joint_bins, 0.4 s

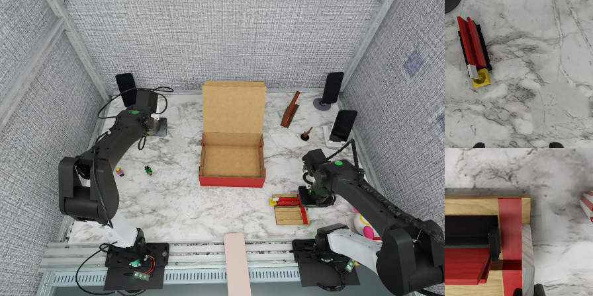R joints 13 63 36 -63 0 13, 141 -273 51, 0 0 -100, 0 -100 0, 6. L joints -8 95 73 -35 -8 -5, 421 266 140, 55 5 -83, 0 -100 -7, 43. Camera -144 30 856, 55 -1 -84, -2 -100 0

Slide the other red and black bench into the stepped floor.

128 128 128 128 128 128 0 138 142 105 177 120 115 115
